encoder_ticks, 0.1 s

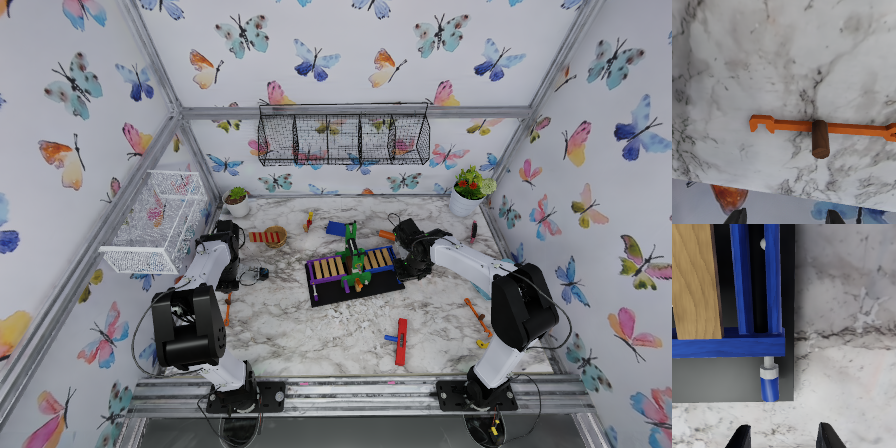R joints 26 102 73 -51 4 14, 324 -158 70, 18 3 -98, 19 -98 1, 34. L joints 8 92 66 -59 -16 91, 285 398 92, 4 29 -96, -99 -14 -8, 39. Camera -117 68 881, 63 0 -78, -1 -100 0
2338,3208,2876,1464,2091,2210,34,2144,3099,2800,1381,1869,3079,39

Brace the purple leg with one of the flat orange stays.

2338,3208,2876,1464,2091,2210,35,2162,3117,2775,1373,1879,3105,40
